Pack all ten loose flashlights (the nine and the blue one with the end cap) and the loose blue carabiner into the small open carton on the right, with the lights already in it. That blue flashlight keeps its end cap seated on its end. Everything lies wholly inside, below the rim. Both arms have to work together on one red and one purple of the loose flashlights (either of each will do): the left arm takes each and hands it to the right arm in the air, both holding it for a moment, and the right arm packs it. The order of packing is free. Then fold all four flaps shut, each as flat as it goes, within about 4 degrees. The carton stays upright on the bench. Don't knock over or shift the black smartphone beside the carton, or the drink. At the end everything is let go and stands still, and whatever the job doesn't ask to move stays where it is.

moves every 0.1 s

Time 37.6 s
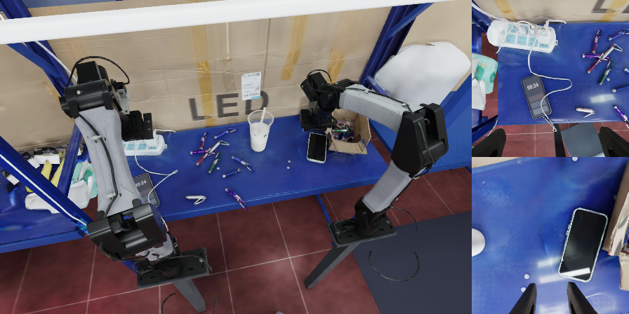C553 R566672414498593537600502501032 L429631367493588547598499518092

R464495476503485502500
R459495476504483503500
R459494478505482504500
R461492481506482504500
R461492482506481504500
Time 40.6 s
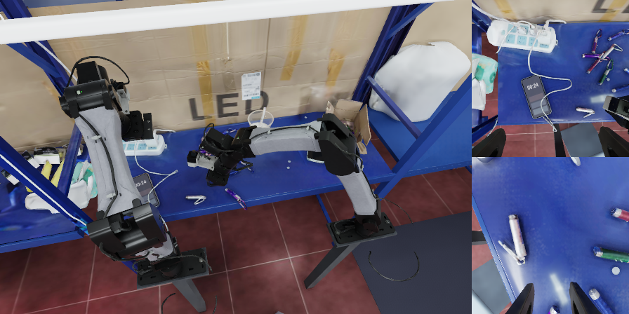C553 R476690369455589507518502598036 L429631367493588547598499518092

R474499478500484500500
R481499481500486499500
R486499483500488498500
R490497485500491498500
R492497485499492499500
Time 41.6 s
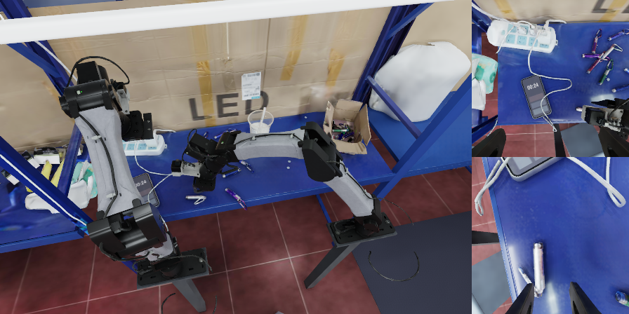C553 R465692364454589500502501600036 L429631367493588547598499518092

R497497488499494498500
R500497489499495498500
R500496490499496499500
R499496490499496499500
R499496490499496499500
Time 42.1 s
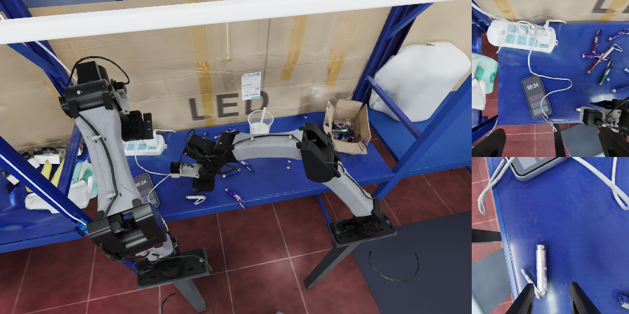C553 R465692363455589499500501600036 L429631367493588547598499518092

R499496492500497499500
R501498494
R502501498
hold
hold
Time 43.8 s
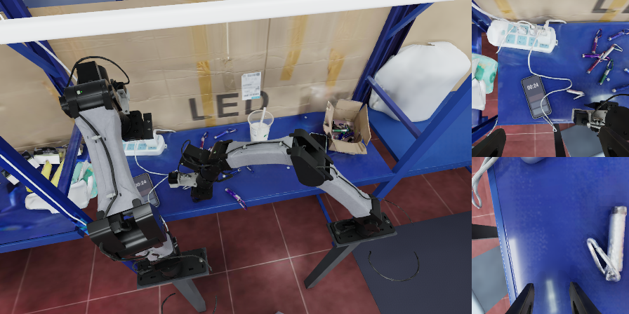C553 R463702360459591496496502600036 L429631367493588547598499518092

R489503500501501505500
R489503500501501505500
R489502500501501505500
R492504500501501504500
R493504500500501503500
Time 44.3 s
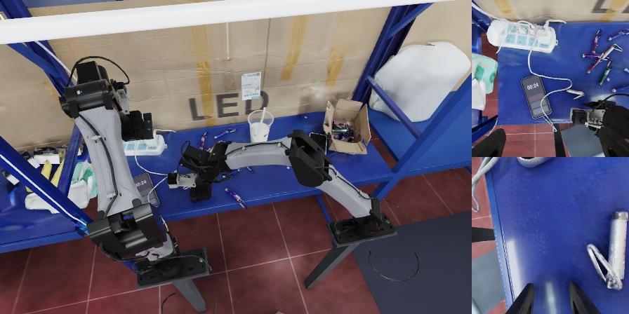C553 R462702360457590497496502600037 L429631367493588547598499518092

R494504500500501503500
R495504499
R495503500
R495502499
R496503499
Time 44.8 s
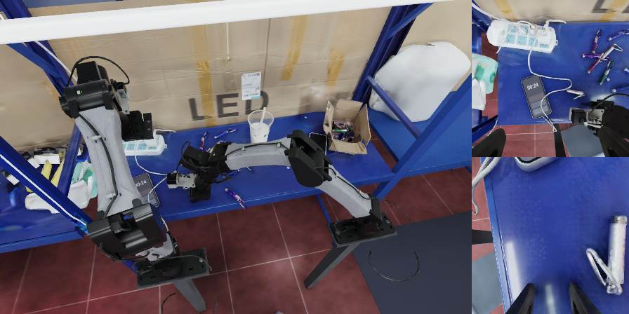C553 R461703360456590497496501600037 L429631367493588547598499518092

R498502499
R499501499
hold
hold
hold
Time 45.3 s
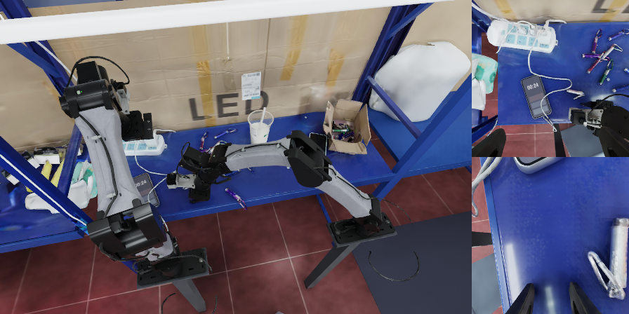C553 R460703360455589497496501600037 L429631367493588547598499518092

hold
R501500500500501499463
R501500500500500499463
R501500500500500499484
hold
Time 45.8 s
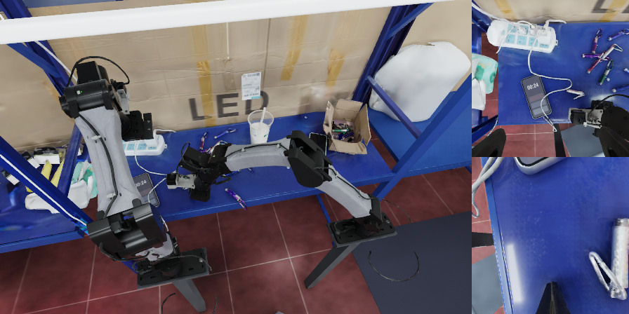C553 R460703360455589497497502600000 L429631367493588547598499518092

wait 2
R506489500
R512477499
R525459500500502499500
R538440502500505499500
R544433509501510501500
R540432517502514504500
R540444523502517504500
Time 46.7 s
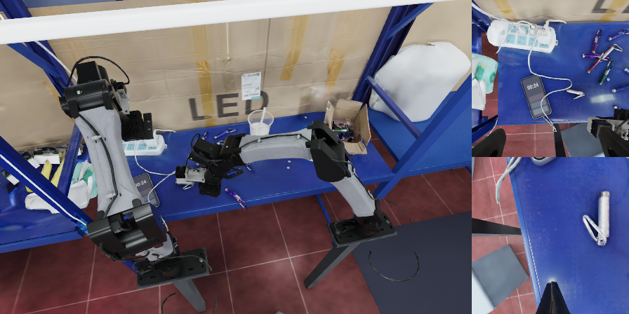C553 R472690358456590498502504600000 L429631367493588547598499518092

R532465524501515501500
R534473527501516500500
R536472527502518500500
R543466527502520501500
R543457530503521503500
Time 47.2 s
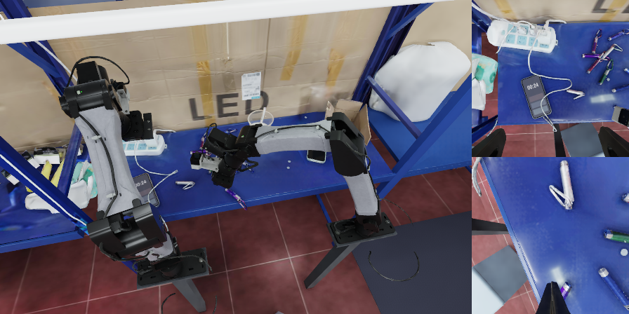C553 R484685365459591504521505598000 L429631367493588547598499518092

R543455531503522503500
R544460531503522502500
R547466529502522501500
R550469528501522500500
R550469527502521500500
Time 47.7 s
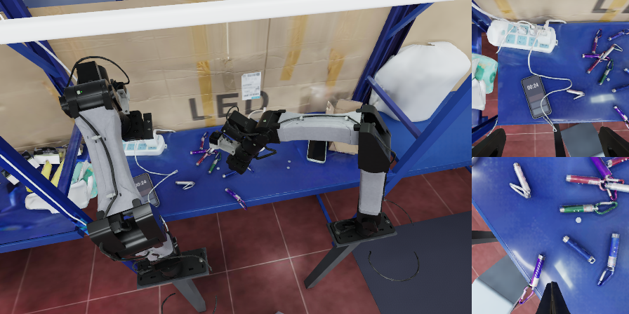C553 R497675374460590514543506590000 L429631367493588547598499518092

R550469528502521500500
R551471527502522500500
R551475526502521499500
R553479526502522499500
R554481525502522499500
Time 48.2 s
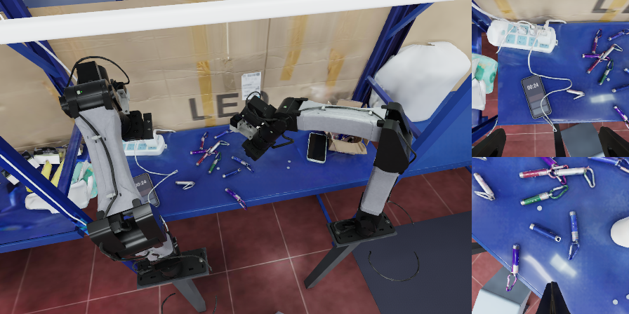C553 R511669383464591522563506577000 L429631367493588547598499518092

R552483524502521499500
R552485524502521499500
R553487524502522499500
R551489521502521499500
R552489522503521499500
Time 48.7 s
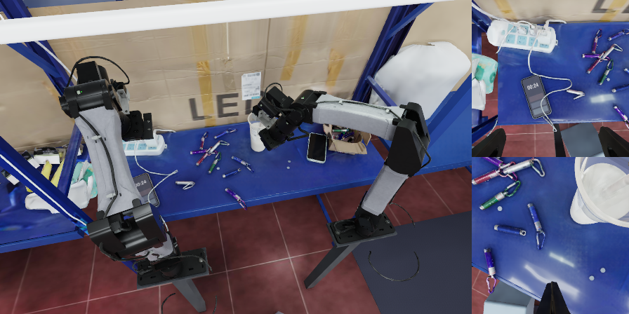C553 R527668392472592529580506559000 L429631367493588547598499518092

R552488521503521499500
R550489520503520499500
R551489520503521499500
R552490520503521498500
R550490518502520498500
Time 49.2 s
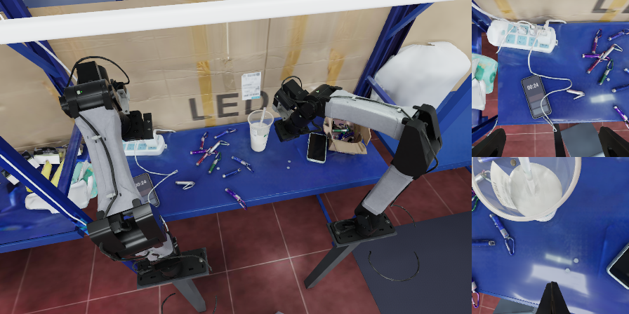C553 R541667401480592534592506538000 L429631367493588547598499518092

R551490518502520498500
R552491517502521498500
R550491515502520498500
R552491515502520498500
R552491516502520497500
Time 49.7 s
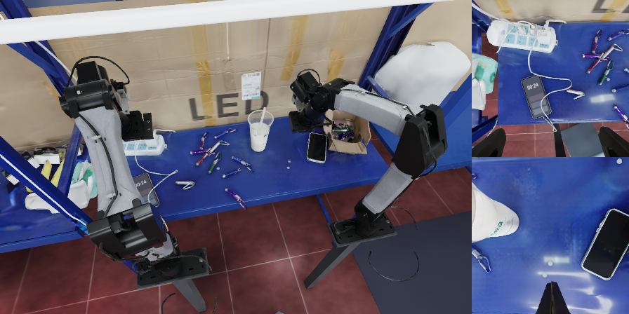C553 R556668410488593536599507516000 L429631367493588547598499518092

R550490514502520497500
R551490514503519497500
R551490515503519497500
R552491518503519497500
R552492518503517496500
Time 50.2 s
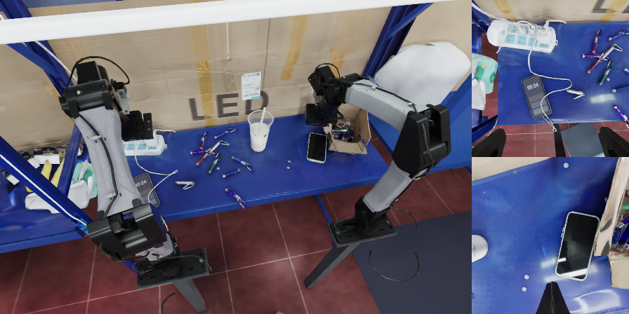C553 R572668417497593537600506493000 L429631367493588547598499518092

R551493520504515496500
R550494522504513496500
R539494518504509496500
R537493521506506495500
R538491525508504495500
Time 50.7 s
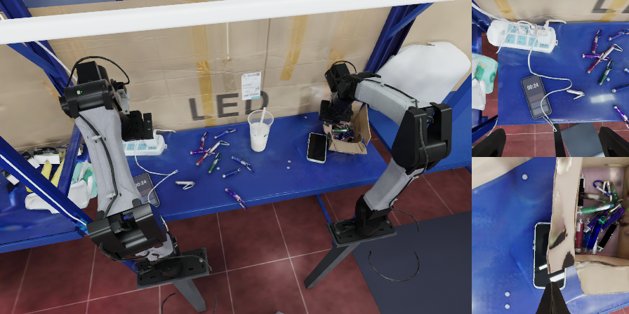C553 R587670422504593536597504477000 L429631367493588547598499518092

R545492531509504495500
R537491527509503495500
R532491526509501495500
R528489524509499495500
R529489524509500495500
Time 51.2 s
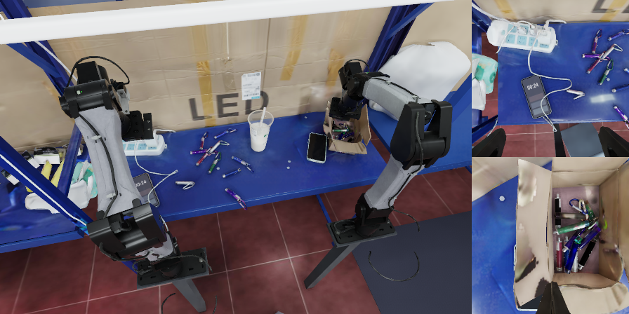C553 R599672429509592538596502472000 L429631367493588547598499518092

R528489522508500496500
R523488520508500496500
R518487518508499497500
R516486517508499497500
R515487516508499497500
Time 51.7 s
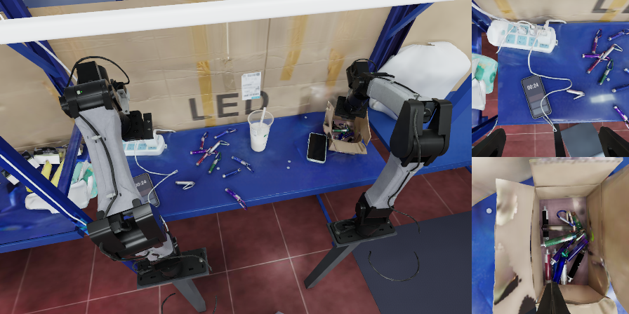C553 R605673432511591540596501471000 L429631367493588547598499518092

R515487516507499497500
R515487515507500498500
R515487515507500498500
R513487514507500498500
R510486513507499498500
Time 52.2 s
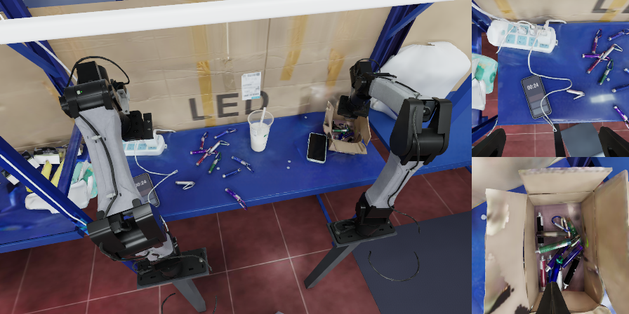C553 R608673434512590541595501470000 L429631367493588547598499518092

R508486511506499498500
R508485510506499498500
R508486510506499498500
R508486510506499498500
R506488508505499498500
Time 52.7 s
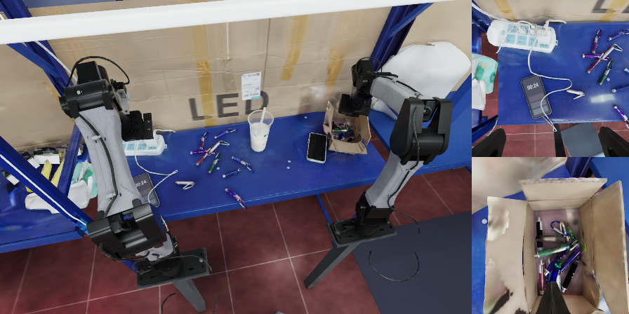C553 R609672436513589543596501471000 L429631367493588547598499518092

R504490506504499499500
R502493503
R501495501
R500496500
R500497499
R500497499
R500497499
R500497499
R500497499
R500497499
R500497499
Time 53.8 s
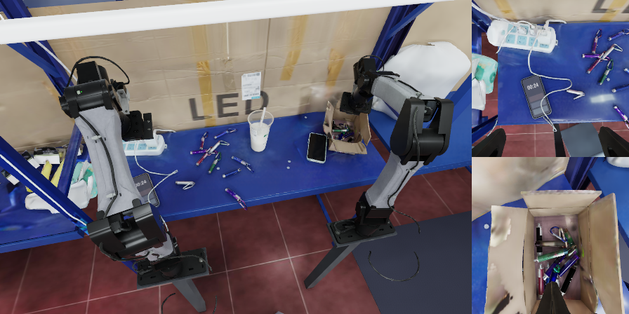C553 R610670437513588545596501472000 L429631367493588547598499518092

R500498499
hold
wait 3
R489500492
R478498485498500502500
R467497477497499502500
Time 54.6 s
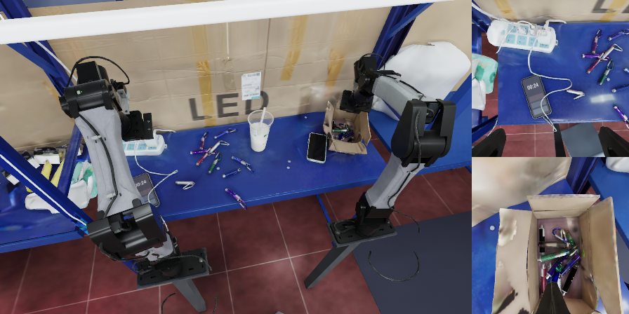C553 R607667437512587549596503473000 L429631367493588547598499518092

R460501469494499503500
R459508462490500503500
R472513466489502502500
R474515465489502501500
R473515463489502500500
